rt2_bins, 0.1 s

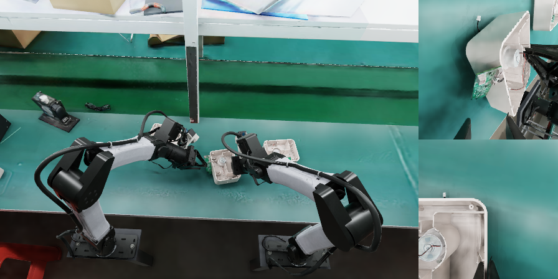R 299 -121 46, 44 26 -86, 26 -95 -15, 3. L 275 15 65, -5 -76 -64, -9 -64 76, 31. Camera -100 -19 884, 51 1 -86, 4 -100 1

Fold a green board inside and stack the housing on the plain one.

0 129 126 128 139 130 128 255 129 128 128 117 120 124 169
